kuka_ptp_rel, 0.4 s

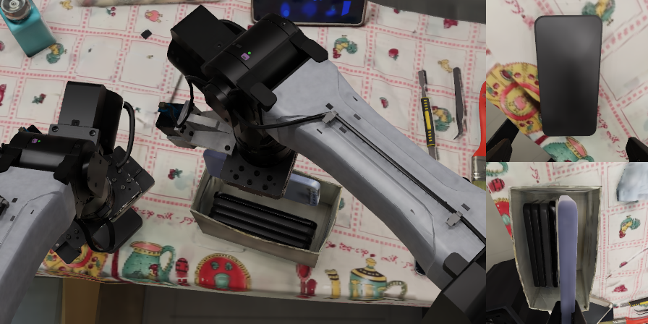R joints 44 107 102 -85 0 -28, 251 11 163, 0 -1 -100, 95 -31 0, 8. L joints -8 77 48 -55 -8 -54, 229 224 67, 11 12 -99, 73 -69 -1, 94. Camera 2 -2 861, 35 5 -94, 2 -100 -5

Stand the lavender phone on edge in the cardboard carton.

R: PTP_REL {A1 -0.09, A2 -0.96, A3 -6.23, A4 6.58, A5 0.15, A6 0.22}
R: GRIP(0.0)
L: GRIP(94.5)
